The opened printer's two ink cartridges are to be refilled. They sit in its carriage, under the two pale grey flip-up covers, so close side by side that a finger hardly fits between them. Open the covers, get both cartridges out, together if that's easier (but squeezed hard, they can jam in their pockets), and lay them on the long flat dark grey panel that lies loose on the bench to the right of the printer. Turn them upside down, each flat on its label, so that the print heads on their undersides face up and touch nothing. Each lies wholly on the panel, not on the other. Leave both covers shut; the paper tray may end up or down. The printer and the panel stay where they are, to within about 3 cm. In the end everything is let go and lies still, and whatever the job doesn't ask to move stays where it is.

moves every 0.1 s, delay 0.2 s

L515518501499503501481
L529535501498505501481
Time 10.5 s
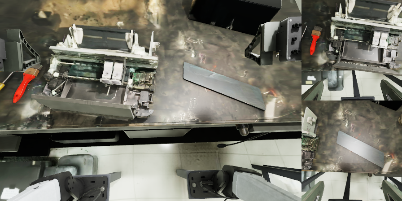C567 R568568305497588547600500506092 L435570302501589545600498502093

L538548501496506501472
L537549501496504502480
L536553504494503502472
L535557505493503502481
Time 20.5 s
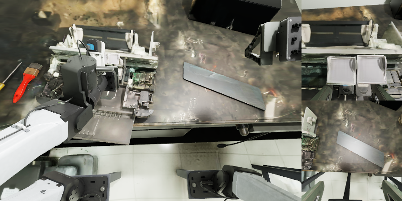C567 R568568305497588547600500506092 L470614328509551586599500489062

L502504502501502500510
L502504502
L503502503
L503502503
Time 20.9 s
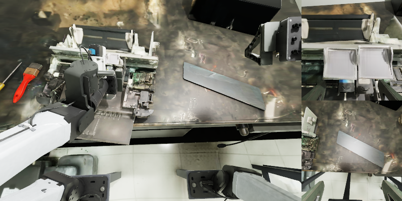C567 R568568305497588547600500506092 L469617328509551585599500489084

L503503502
L502500503
L502497504
L502494505
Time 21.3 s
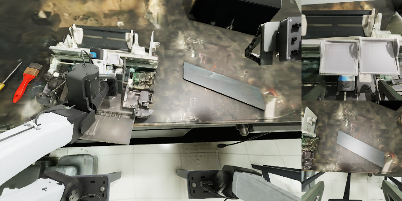C567 R568568305497588547600500506092 L469620327509551585599500489084

L502493505
L502494505
L502494505
L502494505
L502493505
L502493505
L502494504
L502494504
L503494504
L503494504
L505499512504501500500
L508502518506501500500
L507506517505501500500
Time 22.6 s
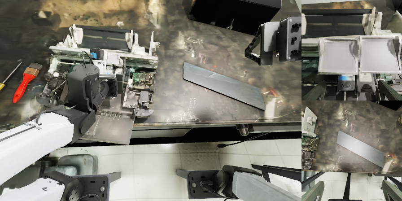C567 R568568305497588547600500506092 L470619328510549587599500489084

L506507512504501501493
L505506510506501501493
L504505506504501501500
L502506502502501502492
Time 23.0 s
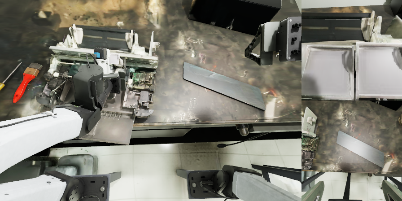C567 R568568305497588547600500506092 L472622333511543590599498488078

L501502502503501502492
L501500502503501502500
L501503501
L501504501
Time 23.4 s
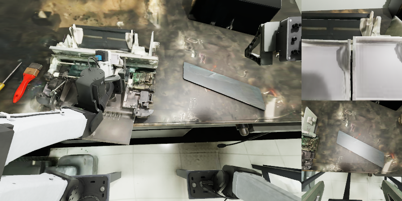C567 R568568305497588547600500506092 L472624333512541590599498488070

L501505501500501502500
L501505500
L501502501
L501500501
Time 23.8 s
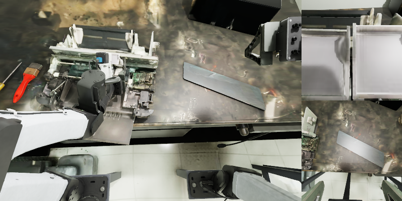C567 R568568305497588547600500506092 L472625333512541590599499488070

hold
L501499502
L501499502
L501499502
L501499502
L501499502
L502499502
L501499502
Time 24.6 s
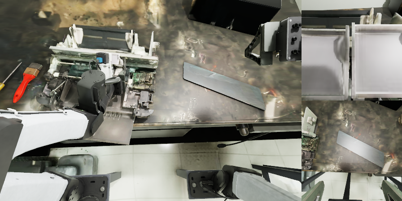C567 R568568305497588547600500506092 L472625333512541590599500487070

L501498502
L501498502
L501498502
L501498502
L501498502
L501498502500500500495
L501498502500500500495
L502498502500500499491
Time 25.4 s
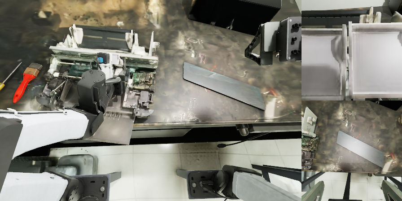C567 R568568305497588547600500506092 L472625333511542590599501487068

L502498502500500499491
L502498502500500499491
L502498502500500499495
L502498502500500499495
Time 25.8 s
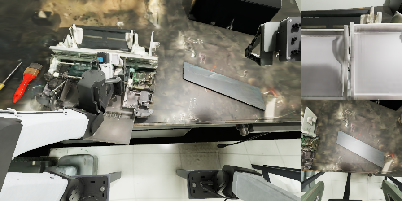C567 R568568305497588547600500506092 L472625333511542590599501487065

L502498501500500499495
L502498501500500499506
L502498501
L502498501
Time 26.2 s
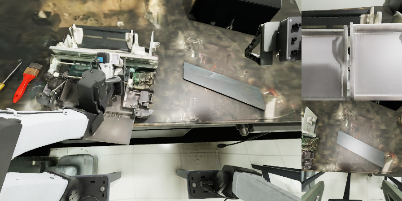C567 R568568305497588547600500506092 L472625333511542590599501488065

L502498501
L502498501
L502498501
L502498501
L502499501
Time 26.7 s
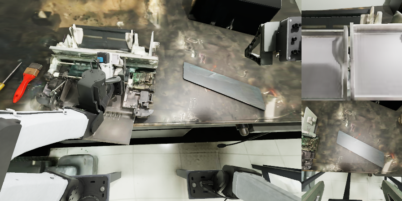C567 R568568305497588547600500506092 L472625333511542590599501488065

L502499501
L502499501
L502499501
L502499501
L502491502
L501484502502501499500
L498481502503500499500
L495478502504499498500
L495471501505499498500
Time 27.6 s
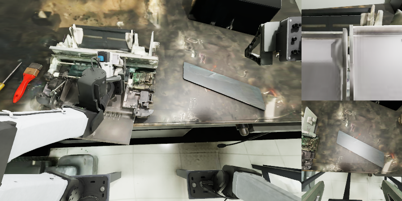C567 R568568305497588547600500506092 L472625333510545589599502488065

L495465501506499498500
L496470492505500499500
L497475485504500499500
L496478478504500500500
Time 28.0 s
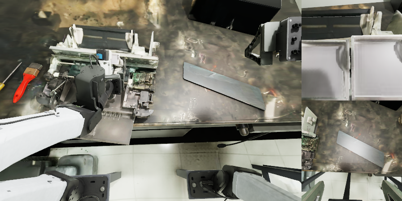C567 R568568305497588547600500506092 L472621331511546588599501487065

L495481472
L493482470502499499500
L490482471502497499500
R483505496506494503500 L491477480501493496500
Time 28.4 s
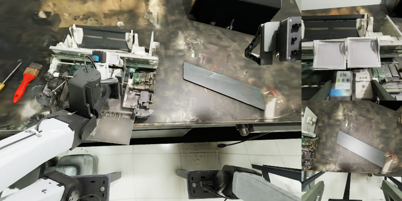C567 R568568305497588547600500506092 L472616323513547587599500485064

R466510492512488507500 L492471489500490494500
R453514488515484511500 L492473496496486491500
R448515488515481513500 L493468503496484488500
R447519489513481514500 L493471504495482487500
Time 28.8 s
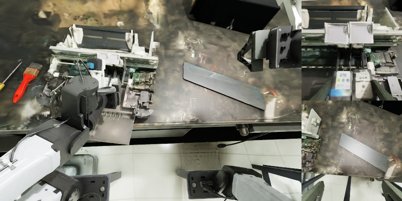C567 R562571305490582557599502514092 L470615314509557582600498491064

R447522490512480514500 L493479503492481487500
R447521489511480515500 L492480503491479487500
R447520488512480515500 L491481504491478486500
R447521487511480515500 L492481504491478486500
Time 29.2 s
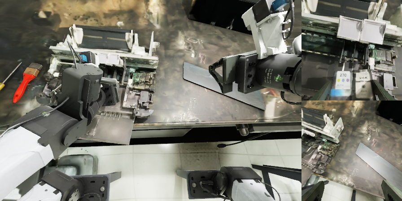C567 R546578303469568567593508535092 L469613311501571571599489509064

R448522486510481514500 L493481504491478486500
R450522486510481514500 L494482504490479485500
R451523486510481514500 L495484504490479484500
R452527486507482512500 L497485503489480484500
